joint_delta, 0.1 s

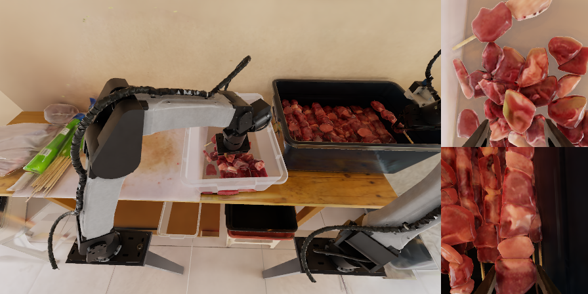R joints -42 108 94 -55 -12 -35, 348 -578 157, 40 -8 -91, -9 -99 5, 38. L joints -55 123 100 -59 -18 -63, 299 -19 75, 32 8 -94, 18 -98 -3, 54. Camera -75 -7 562, 62 3 -78, 4 -100 -1

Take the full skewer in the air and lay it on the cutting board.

R536446536431482527462 L513448548449514480501
